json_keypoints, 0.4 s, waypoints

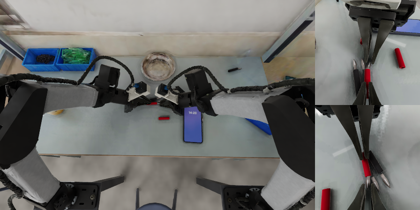R 340 -6 13, 12 78 -61, 99 -16 -1, 11. L 343 55 24, 4 -86 -51, -100 -6 2, 6. Camera 96 2 602, 37 2 -93, 2 -100 -2
{"right": {"points": [326.2, -99.3, 86.9, 325.3, -3.4, 13.2, 355.6, -8.1, 13.0]}, "left": {"points": [337.6, 157.9, 85.9, 329.5, 54.4, 24.3, 355.6, 55.9, 23.9]}}

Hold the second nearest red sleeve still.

{"right": {"points": [327.7, -94.4, 87.3, 327.1, 0.6, 12.5, 356.1, -4.1, 12.1]}, "left": {"points": [338.0, 157.6, 84.6, 330.5, 54.2, 22.9, 355.6, 55.7, 22.6]}}
